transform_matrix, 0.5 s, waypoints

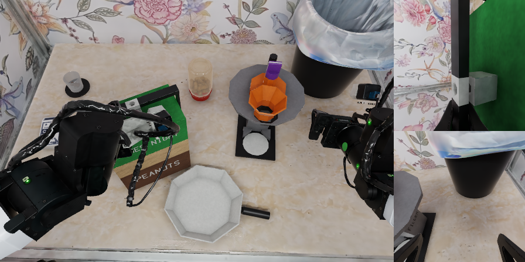R 372 -305 157, 89 -1 -45, -6 -99 -10, 95. L 308 173 271, 92 6 -39, -37 -17 -91, 16. Camera 3 -1 710, 51 3 -86, 3 -100 -2
right matrix: 0.443 -0.059 0.894 0.372 -0.115 -0.993 -0.008 -0.305 0.889 -0.099 -0.447 0.157; gripper: 0.095
left matrix: 0.119 -0.372 0.920 0.308 -0.984 -0.168 0.059 0.173 0.133 -0.913 -0.386 0.271; gripper: 0.016

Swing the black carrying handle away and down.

right matrix: 0.443 -0.059 0.895 0.372 -0.115 -0.993 -0.008 -0.305 0.889 -0.099 -0.447 0.158
left matrix: 0.165 -0.593 0.788 0.360 -0.962 -0.272 -0.003 0.199 0.216 -0.758 -0.615 0.260; gripper: 0.012
